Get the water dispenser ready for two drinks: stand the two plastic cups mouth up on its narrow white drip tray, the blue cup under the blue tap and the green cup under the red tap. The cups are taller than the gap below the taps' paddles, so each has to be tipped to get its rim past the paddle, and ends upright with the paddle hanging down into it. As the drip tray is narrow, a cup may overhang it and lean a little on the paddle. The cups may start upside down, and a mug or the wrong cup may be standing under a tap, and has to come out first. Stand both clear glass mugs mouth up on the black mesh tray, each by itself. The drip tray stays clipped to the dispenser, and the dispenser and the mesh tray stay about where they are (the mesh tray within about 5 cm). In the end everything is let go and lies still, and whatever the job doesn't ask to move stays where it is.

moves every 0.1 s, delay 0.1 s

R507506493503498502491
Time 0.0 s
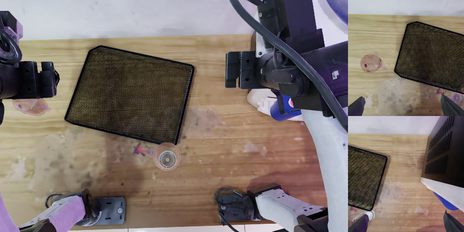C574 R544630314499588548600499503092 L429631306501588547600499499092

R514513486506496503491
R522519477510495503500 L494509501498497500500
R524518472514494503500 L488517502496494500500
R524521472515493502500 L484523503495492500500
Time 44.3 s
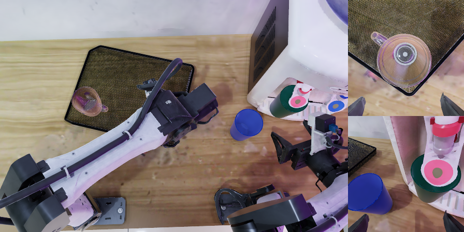C574 R576671293468547582594509532092 L494676291488596524593502537091

R465493493506485494500 L501495500
R471495496506488495500 L501496500
R471495502508485497500 L501497501
R470494507510483500500 L501498501
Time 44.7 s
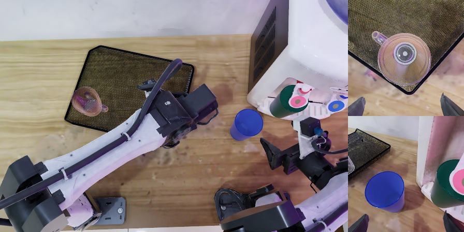C574 R567669291459547578590504544092 L494675290489596525593501537091

R476494507509487502500 L501498501
R483490510510488502500 L501498501
R488486513510489501500 L501498501
R491483514511489501500 L501498500
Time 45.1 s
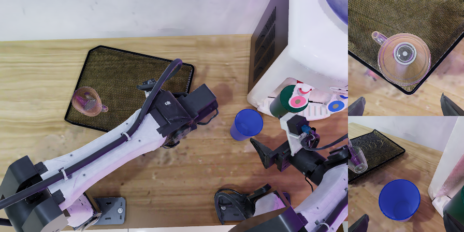C574 R559668293447543573581502558092 L494675291489596525593501537091

R496483511510493500500
R498485512510494500500
R498488512509494500500
R498489510508496500500
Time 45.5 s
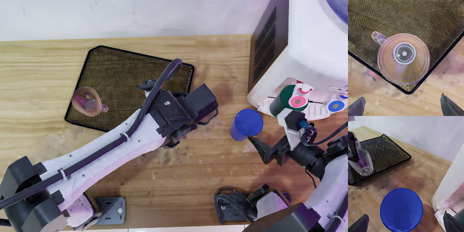C574 R557667296440539570575500566092 L494675291489596525593501537091

R499489507507498500500
R500489505506499500500
R499493503504500501500
R499496502503500501500
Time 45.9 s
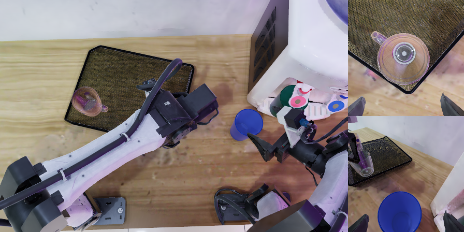C574 R557666297438537569574498567092 L495675291490596525593500537091

R497498500501500501500
R496501499500500502500
R496502498
R496502498
R496501498
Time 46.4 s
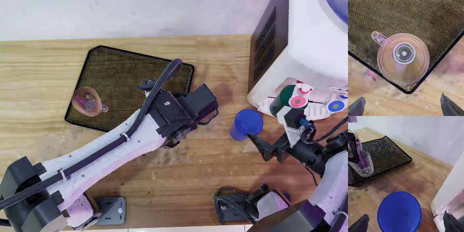C574 R557666297438537569574498567092 L495675291489596525593500537091

R496501499
R497501499
R496500498
R496500498
R497500499
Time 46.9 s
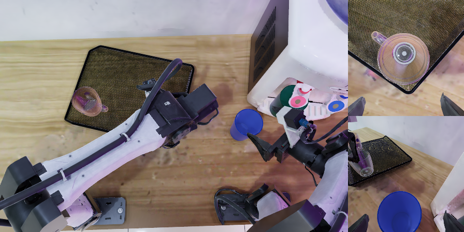C574 R557667297438537569574498567092 L495675291489596525593500537091

R497500499
R497500499
R497500499
R497500499
R497500499
R498499499
R498498500
R499498500
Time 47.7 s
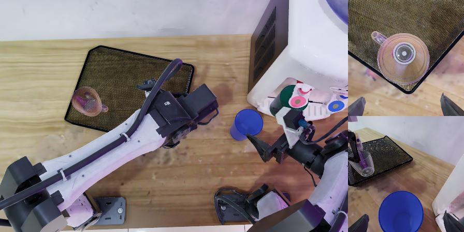C574 R556667297438537569574499567092 L495675291489596525593500537091

R499498500
R499498500
R499498500
R499498500
R499498500
R499498500
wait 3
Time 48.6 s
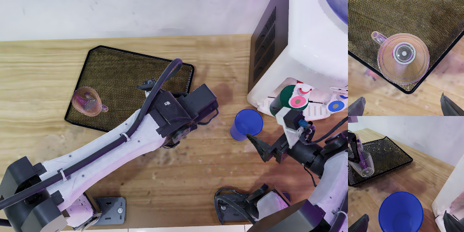C574 R556667297437536569574499567092 L495675291489596525593500537091

hold
R494505500503500502500
R489511500506500503500
R488522503506500506500
R490526505504500509500
R492519504500501511500
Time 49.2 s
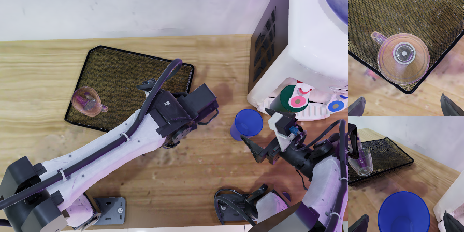C574 R554672297437531571573492568092 L495675291489596525593500537091

R493517503498501511500
R494515504500501510500
R494517503499501510500
R494510501497501510500
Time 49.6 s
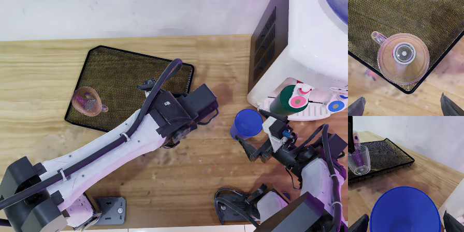C574 R552679299436524573573492568092 L495675291489596525593500537091

R495508501496500509500
R497508502497500507500
R497510501497500506500
R497509501497500506500
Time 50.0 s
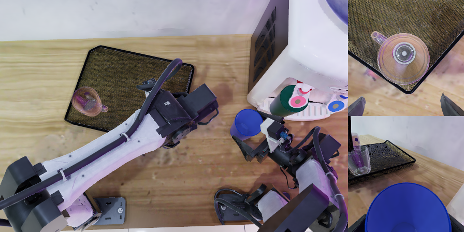C574 R551682300435521573573495568092 L495675291489596525593500537091

R497506501497500506500
R498506501497501505500
R498507500497501504500
R498508500496501504500
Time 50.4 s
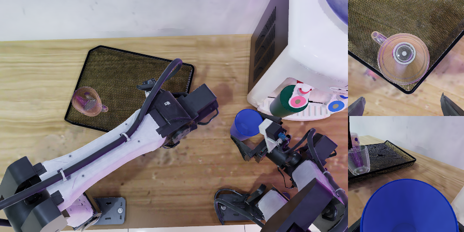C574 R550684300434519573574495567092 L495675291489596525593500537091

R499506500496500504500
R499504500496500503500
R500502501497500502500
hold
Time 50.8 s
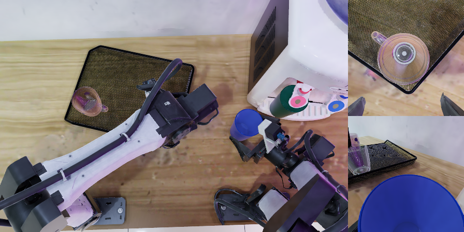C574 R550686300434519573574498567092 L495675291489596525593500537091

hold
hold
hold
hold
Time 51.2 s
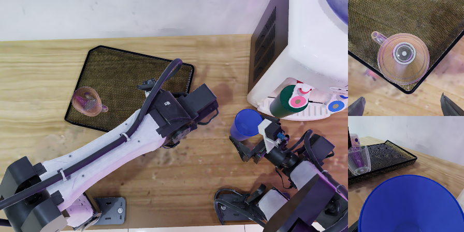C574 R550686300434519573574499567092 L495675291489596525593500537091

R501501501
R502501501
R502501501
R502500501
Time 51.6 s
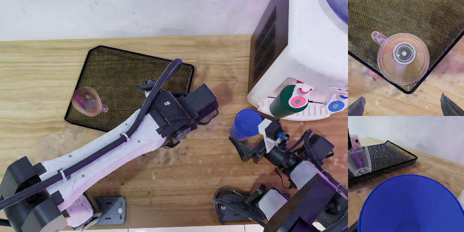C574 R549686300434519572574501567092 L495675291489596525593500537091

R502499502
R503499502
R502500502501500499460
R502500502501500498460
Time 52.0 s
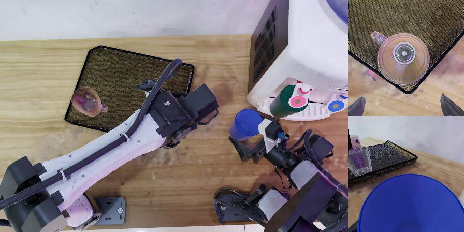C574 R549686300434519572574501567081 L495675291489596525593500537091

R502499502501500499460
R502500501501500498460
R502500501501500498460
R502500501501500499460
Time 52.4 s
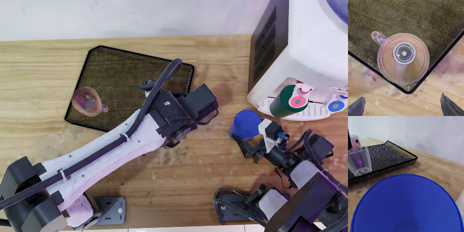C574 R549686300434519572574501567068 L495675291489596525593500537091

R507488505502501495490
R513477508503502492490
R520472506504506491490
R525473502505508491490
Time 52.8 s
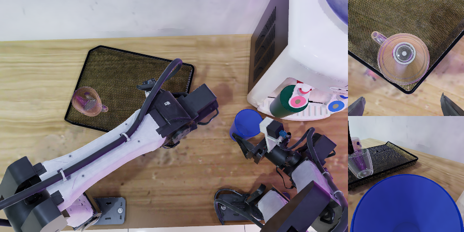C574 R550683300434521572574503567068 L495675291489596525593500537091

R533486494503514492490
R541496491504518490490
R544501488505520487490
R543501486504519485490
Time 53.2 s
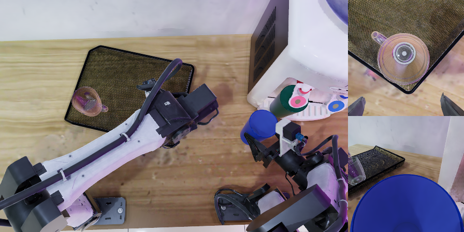C574 R559679296447523582585511552068 L495675291489596525593500537091

R544499486503519483490
R544500485501519483490
R545500485499519485490
R547499486498519488490
